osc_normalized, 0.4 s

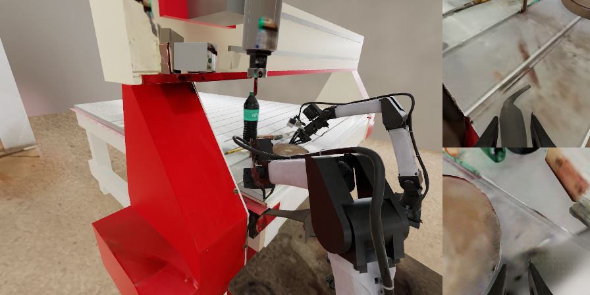R 523 -396 214, 58 43 -69, 59 -81 -1, 21. L 438 76 217, 56 -59 -58, -72 -69 0, 33. Camera 74 638 605, 64 -68 -37, -73 -69 0

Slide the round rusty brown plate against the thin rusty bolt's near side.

[-0.173, -0.067, -0.004, 0.027, -0.026, 0.461, -0.46, 0.000, 0.000, 0.000, 0.000, 0.000, 0.000, 0.38]
